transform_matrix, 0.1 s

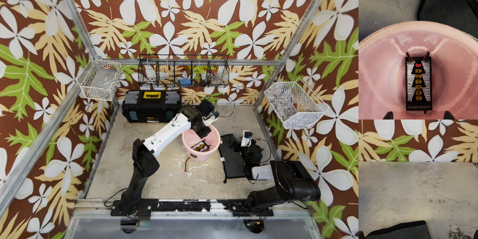R 360 -302 118, 98 -1 -21, -1 -100 1, 93. L 329 -64 222, 24 -35 -91, -84 -55 -2, 45. Camera -116 65 882, 63 0 -78, 0 -100 0
right matrix: 0.209 -0.008 0.978 0.360 0.013 -1.000 -0.011 -0.302 0.978 0.015 -0.209 0.118; gripper: 0.093
left matrix: 0.491 -0.836 0.244 0.329 -0.761 -0.548 -0.346 -0.064 0.423 -0.016 -0.906 0.222; gripper: 0.045

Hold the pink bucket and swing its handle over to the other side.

right matrix: 0.209 -0.008 0.978 0.360 0.012 -1.000 -0.011 -0.302 0.978 0.014 -0.209 0.118
left matrix: 0.343 -0.917 0.204 0.294 -0.873 -0.391 -0.290 -0.058 0.345 -0.078 -0.935 0.221; gripper: 0.044
